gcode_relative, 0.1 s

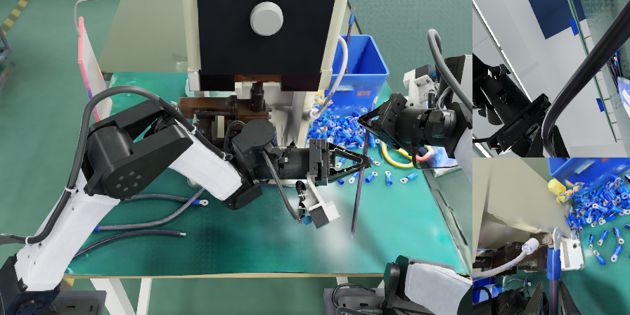R 279 -271 213, 70 42 -58, -8 -75 -65, 15. L 203 -251 189, -15 -97 20, 41 -24 -88, 8. Camera -252 -15 708, 67 -2 -74, -2 -100 2

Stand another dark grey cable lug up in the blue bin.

T1 G91 G1 X-0.1 Y0.3 Z0.5 A0.0 B0.0 C0.0 S0.0
T2 G91 G1 X0.0 Y0.0 Z0.0 A0.0 B0.0 C0.0 S0.0
